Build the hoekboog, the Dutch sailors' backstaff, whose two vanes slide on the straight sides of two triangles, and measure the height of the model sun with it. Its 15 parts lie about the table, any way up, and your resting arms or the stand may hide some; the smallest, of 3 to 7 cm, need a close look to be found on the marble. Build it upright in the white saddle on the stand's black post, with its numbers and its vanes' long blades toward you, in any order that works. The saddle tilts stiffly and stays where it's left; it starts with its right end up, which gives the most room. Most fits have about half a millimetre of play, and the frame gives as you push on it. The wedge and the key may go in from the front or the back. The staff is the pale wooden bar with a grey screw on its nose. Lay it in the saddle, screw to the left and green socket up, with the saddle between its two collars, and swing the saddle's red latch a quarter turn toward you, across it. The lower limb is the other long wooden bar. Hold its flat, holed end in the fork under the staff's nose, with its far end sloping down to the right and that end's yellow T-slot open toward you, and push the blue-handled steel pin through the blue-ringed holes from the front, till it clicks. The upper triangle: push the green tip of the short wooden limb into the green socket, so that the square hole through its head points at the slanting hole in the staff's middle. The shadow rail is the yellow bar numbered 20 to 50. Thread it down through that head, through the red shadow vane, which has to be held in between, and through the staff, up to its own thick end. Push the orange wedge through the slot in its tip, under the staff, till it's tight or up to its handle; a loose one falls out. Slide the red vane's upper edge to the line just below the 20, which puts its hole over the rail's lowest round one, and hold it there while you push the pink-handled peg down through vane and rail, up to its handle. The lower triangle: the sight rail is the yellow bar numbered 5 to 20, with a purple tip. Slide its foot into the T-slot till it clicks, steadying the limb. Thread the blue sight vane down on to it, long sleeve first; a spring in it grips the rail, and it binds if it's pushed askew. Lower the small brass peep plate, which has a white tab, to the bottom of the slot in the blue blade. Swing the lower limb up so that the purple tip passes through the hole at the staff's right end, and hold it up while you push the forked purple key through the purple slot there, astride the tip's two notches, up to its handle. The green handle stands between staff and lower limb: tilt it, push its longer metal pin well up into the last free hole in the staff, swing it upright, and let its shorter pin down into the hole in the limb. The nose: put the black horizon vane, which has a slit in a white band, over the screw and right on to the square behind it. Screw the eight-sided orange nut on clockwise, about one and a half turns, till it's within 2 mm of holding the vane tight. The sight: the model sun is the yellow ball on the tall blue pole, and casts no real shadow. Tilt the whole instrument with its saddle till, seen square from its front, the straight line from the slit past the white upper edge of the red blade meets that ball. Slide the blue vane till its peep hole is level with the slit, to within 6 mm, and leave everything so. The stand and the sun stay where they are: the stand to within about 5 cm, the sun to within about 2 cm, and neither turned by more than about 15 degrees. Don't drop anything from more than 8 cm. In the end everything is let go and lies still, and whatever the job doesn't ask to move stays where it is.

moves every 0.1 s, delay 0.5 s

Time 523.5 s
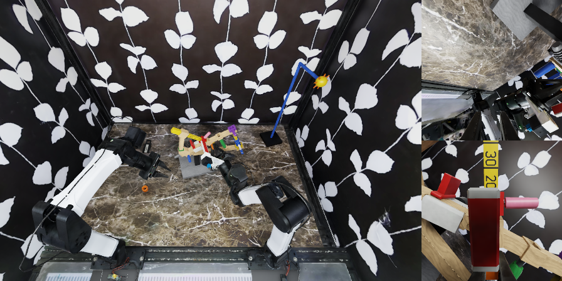C550 R504664385455483588563424517011 L458669350566575503544458580021

R503500496
R503500496
R503501496
R503501496
R503501496
R503501496
R503500496
R503500496500500500519
R503500497500500500519
R502500499500500500515
R501496500
R500495500
R500496500
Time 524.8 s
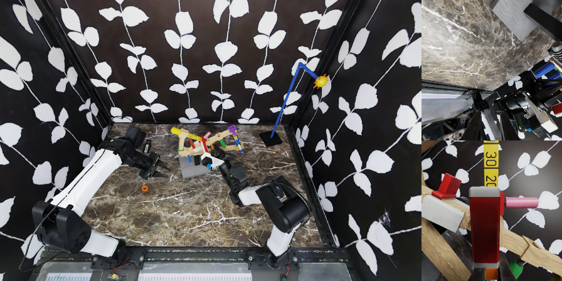C550 R504664384455483588563424517013 L458669350566575503544458580021

R500497500
hold
R500498500
hold
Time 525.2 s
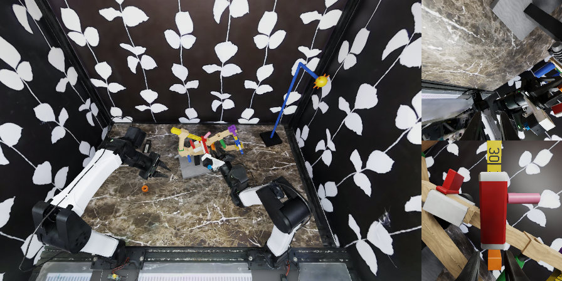C550 R504665384455484588563424518029 L458669350566575503544458580021

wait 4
R503499496
R506499491
R510503484500501500500
R512508479
R513511479496503499491
R513509480494504499491
R511500487492506500484
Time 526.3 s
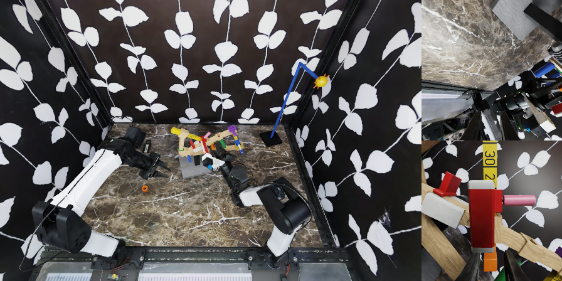C550 R505664383455483588563424517029 L458669350566575503544458580021

R507499492490507500488
R504499497488508500486
R504499500486509499493
R506493500486510499500
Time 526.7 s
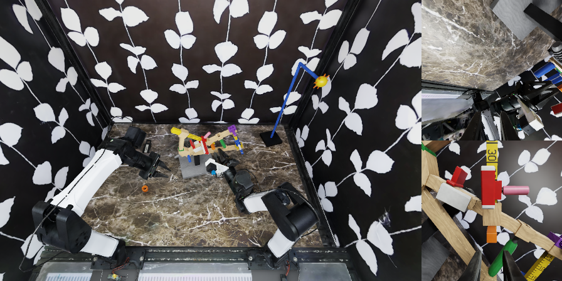C550 R509666378456485589563424518023 L458669350566575503544458580021

R508488498487510499500
R514486491486511499500
R517487487485513498500
R523484481484514498500
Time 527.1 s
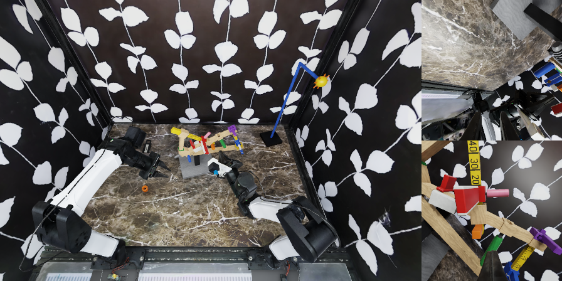C550 R512661374461488591566427519000 L458669350566575503544458580021

R527482479484516498500
R526487488481518495500
R522494498479520493500
R511507517475523488500
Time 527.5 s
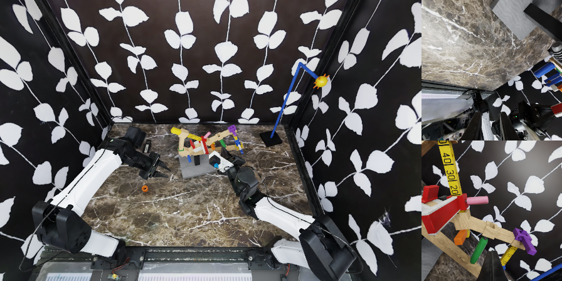C550 R514651371469494595570431519000 L458669350566575503544458580021

R504518528472525484500
R499523534473525481500
R498526533475524479500
R501523525479523479500
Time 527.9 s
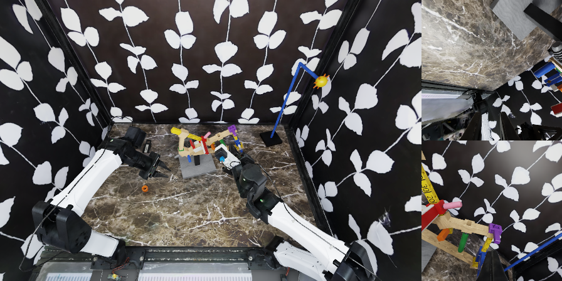C550 R521637365482502598575435515000 L458669350566575503544458580021

R501515521483521480500
R501514517487519480500
R501516515488517480500
R499517514491515481500
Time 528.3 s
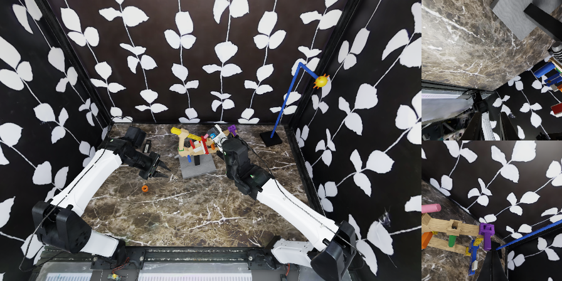C550 R520636376505525597571431514000 L458669350566575503544458580021

R497516514493513483500
R498518511495510486500
R498519509497507489500
R501519505497504491500
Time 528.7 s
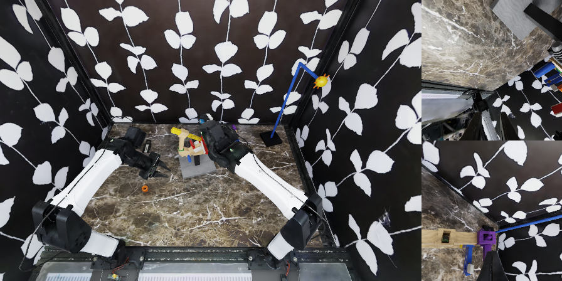C550 R518637386527537589563424512000 L458669350566575503544458580021

R502517503498503493500
R502514502498502494500
R501513502499502494500
R500510502499502495500
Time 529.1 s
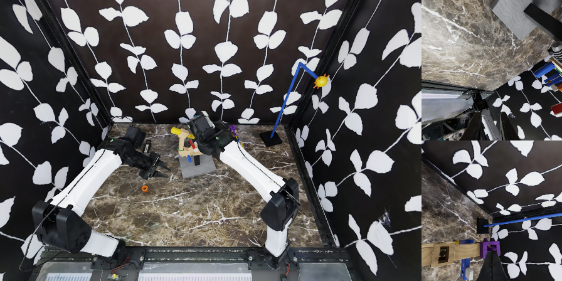C550 R516641392540538583556418511000 L458669350566575503544458580021

R499508502500502495500
R500508502499502495500
R500508502499502495500
R500508502499502496500
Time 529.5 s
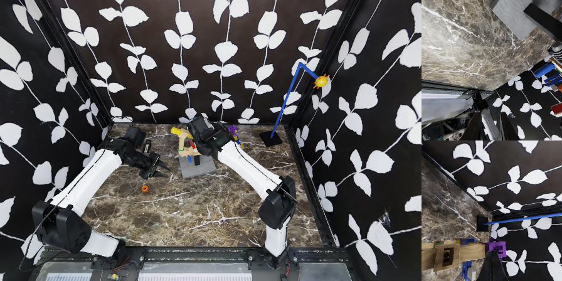C550 R516644392542538582554417512000 L458669350566575503544458580021

R499508502499501497500
R500504501
hold
hold
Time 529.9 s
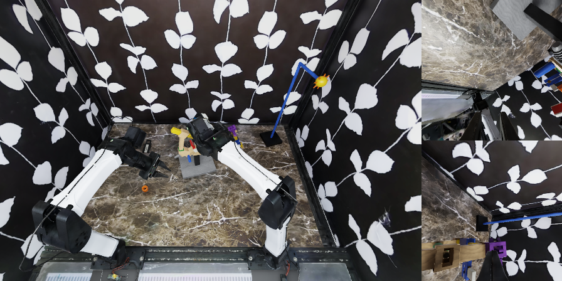C550 R516644392543538582553416511000 L458669350566575503544458580021

hold
hold
R500506501
R500512503499500499500
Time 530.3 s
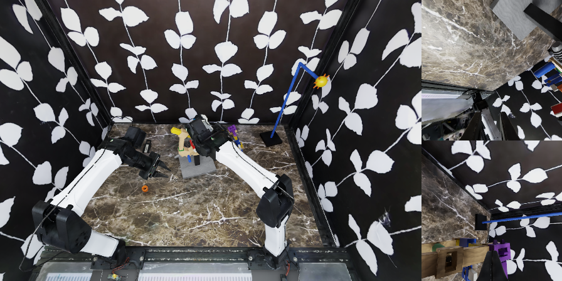C550 R516646393545537581551415511000 L458669350566575503544458580021

R501515503498499498500
R501515503497499498500
R501515503496499501500
R502518502494498503500
R503520501493498505500
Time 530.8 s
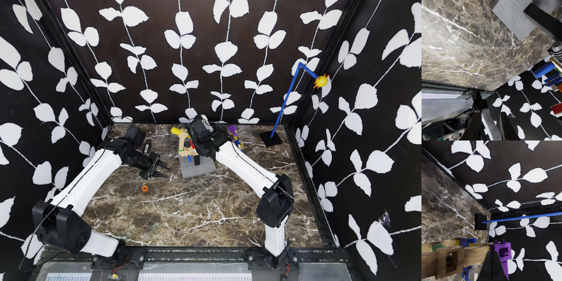C550 R516647393546537581550414511000 L458669350566575503544458580021

R503522501493498507500
R504522501492498508500
R504522501492498509500
R503522500492497510500
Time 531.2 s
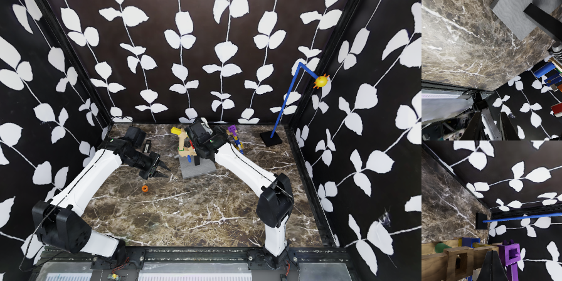C550 R516650393546537581549414511000 L458669350566575503544458580021

R503523499491497510500
R503523499491497511500
R503523498491497510500
R503524498491497510500
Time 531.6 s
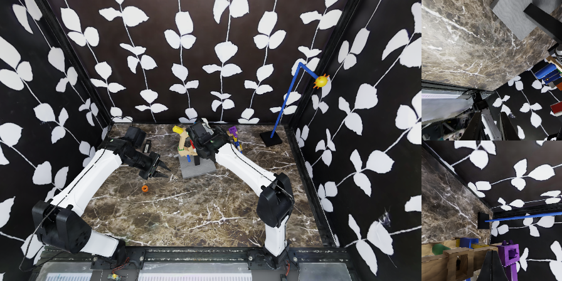C550 R517652394546539580551415512000 L458669350566575503544458580021

R502524498491497510500
R502523497491498510500
R502523497491498510500
R502523497491498510500
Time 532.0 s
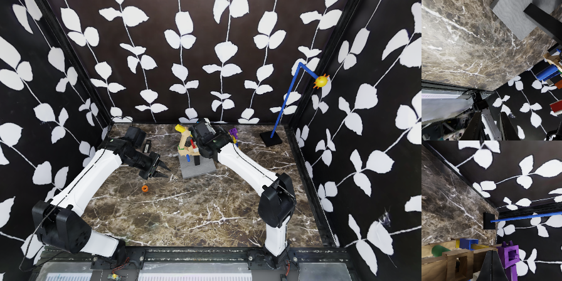C550 R518654394543543580557419513000 L458669350566575503544458580021

R502524496490497510500
R501524496490497510500
R501524496491497510500
R501522495492497508500
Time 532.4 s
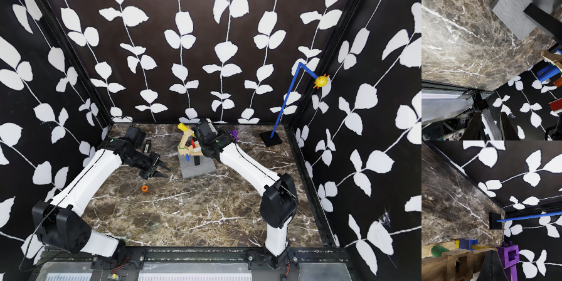C550 R519657395539547579563424514000 L458669350566575503544458580021

R500519495492497506500
R500516495492498504500
R500515495492498503500
R500515495492497502500
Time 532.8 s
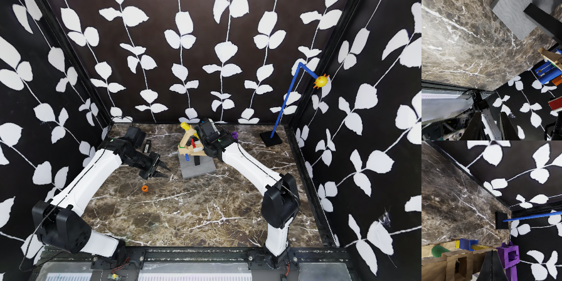C550 R520659395536552578568429516000 L458669350566575503544458580021

R500515495492497502500
R500503497496498503500
R500490499500499503500
R499485499500499503500
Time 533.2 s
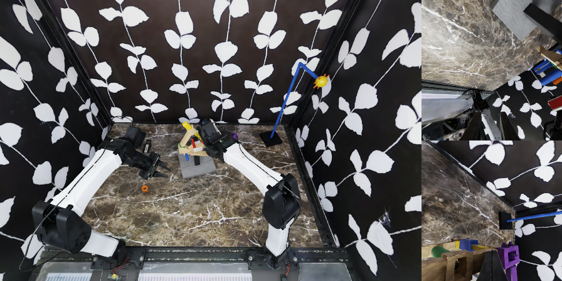C550 R520661395534553578571432516000 L458669350566575503544458580021

R499481498500499503500
R498482499500499503500
R497484500501499503500
R497489500501499503500
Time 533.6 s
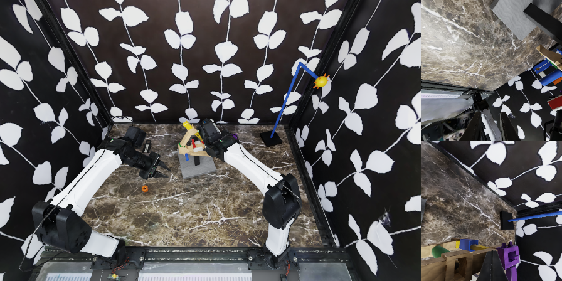C550 R520661395533554577572432517000 L458669350566575503544458580021

R497491500501499503500
R497491501502499503500
R496491502502499504500
R497490502502499503500
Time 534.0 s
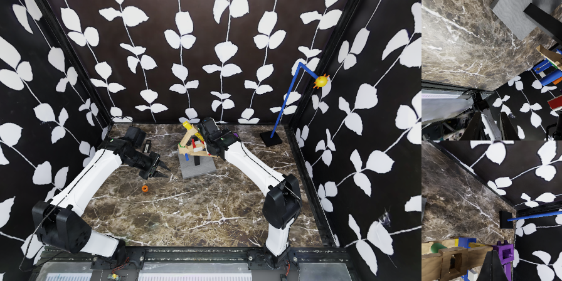C550 R520659394532556576572433519000 L458669350566575503544458580021

R497491501502500503500
R499495501
hold
hold
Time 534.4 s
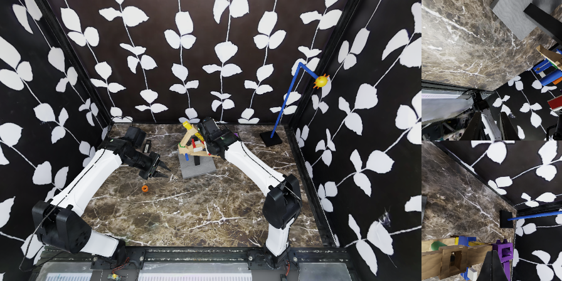C550 R520659394532557576572433520000 L458669350566575503544458580021

hold
R500499497497498500500 L494506506504504504509
R499498494495497500500 L488511512508509509509
R495492497492491504500 L476519527513513515519
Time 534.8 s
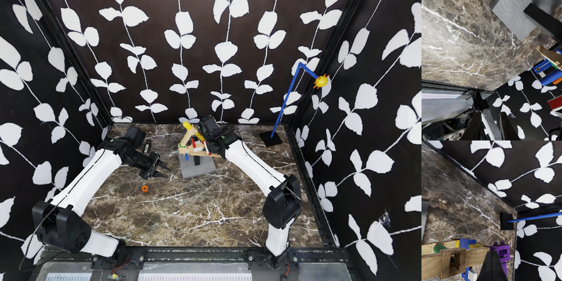C550 R519656395530556577574435518000 L458669350566575503544458580021

R492488500490487508500 L467527541516516520515
R491486506490479513500 L460533551518518523522
R489488508489474516500 L457534554519519525515
R488484508492468519500 L455533558520520526512
R485471507496464522500 L454532561522520526500
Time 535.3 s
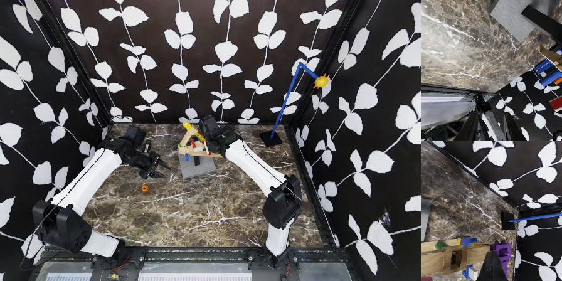C550 R519656394528558576574436521000 L457669352564577504548456576033

R487462503502462524500 L453533567524521527500
R488455499507461526500 L451533571525522528500
R495461491510462527500 L450532576526522530500
R499469486513463528500 L449531580527522530500
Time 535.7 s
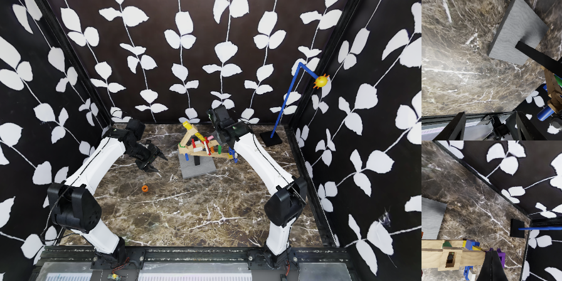C550 R520652398508568573578450537000 L447677367548587509567456560059

R504483475513464528500 L449530580527522531500
R506489469514465528500 L448530580526522530500
R509490459516466527500 L452529573523519528500
R511487452519467527500 L455528566521517525500
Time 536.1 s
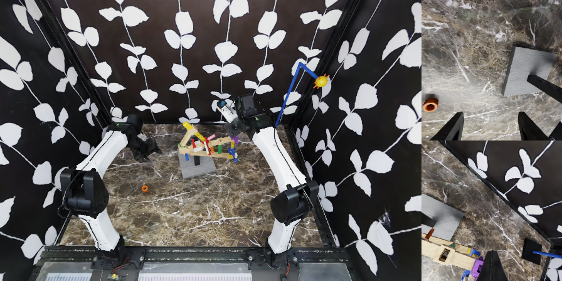C550 R523644401473567569575469559000 L434687385530593521586464537062

R513487448520471524500 L466524547514512518500
R514489447520474522500 L476520532509507512500
R511494458516482515500 L485511521506504507500
R508500469510488510500 L491506515505502505500
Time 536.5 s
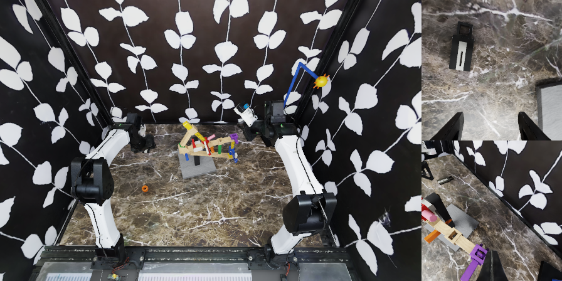C550 R532644395441552562565486575000 L420698406512592538598482512062

R501498481508492505500 L493504512504501503500
R496497487506493503500 L493505510502500503500
R494497490505494502500 L494506508
R494497492504495502500 L494506508
